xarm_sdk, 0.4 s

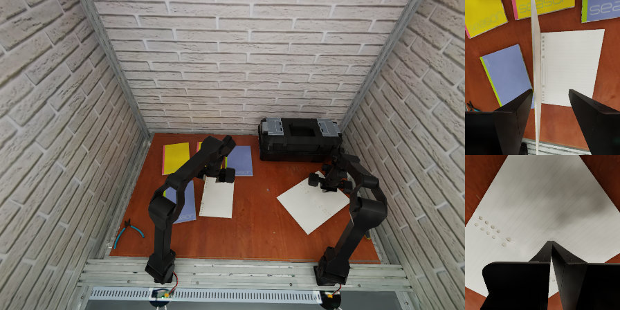R 352 -393 39, 2 0 -100, -25 -97 0, 0. L 336 148 147, 9 19 -98, -6 -98 -20, 48. Camera -122 52 890, 63 0 -78, 1 -100 1
right.set_servo_cartesian([352.1, -393.2, 39.0, -180.0, -0.9, -14.3])
right.set_gripper_position(0)
left.set_servo_cartesian([335.8, 148.1, 146.7, -168.7, -4.2, -4.1])
left.set_gripper_position(470)

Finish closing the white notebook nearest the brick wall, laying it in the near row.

right.set_servo_cartesian([352.3, -393.2, 39.0, -180.0, -0.9, -14.2])
left.set_servo_cartesian([334.6, 127.5, 138.0, -171.7, -4.0, -3.9])
left.set_gripper_position(469)
